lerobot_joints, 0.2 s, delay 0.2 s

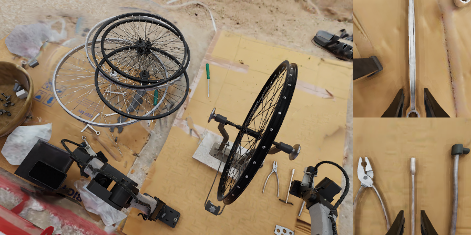R joints -19 104 63 -25 -10 -20, 398 -312 59, 45 4 -89, 7 -100 -1, 23. L joints 86 109 58 -15 8 17, 54 612 12, 17 39 -90, 92 -39 0, 30. Camera 52 143 1040, 36 19 -91, 47 -88 0
{"right_j1.pos": -18.6, "right_j2.pos": 103.6, "right_j3.pos": 63.5, "right_j4.pos": -24.6, "right_j5.pos": -10.4, "right_j6.pos": -20.4, "right_grip.pos": 25, "left_j1.pos": 85.5, "left_j2.pos": 108.7, "left_j3.pos": 58.2, "left_j4.pos": -15.3, "left_j5.pos": 8.0, "left_j6.pos": 17.0, "left_grip.pos": 33}

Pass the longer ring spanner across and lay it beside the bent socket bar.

{"right_j1.pos": -18.6, "right_j2.pos": 103.6, "right_j3.pos": 63.5, "right_j4.pos": -24.6, "right_j5.pos": -10.4, "right_j6.pos": -20.4, "right_grip.pos": 26, "left_j1.pos": 85.7, "left_j2.pos": 110.0, "left_j3.pos": 56.5, "left_j4.pos": -12.1, "left_j5.pos": 8.1, "left_j6.pos": 17.0, "left_grip.pos": 33}
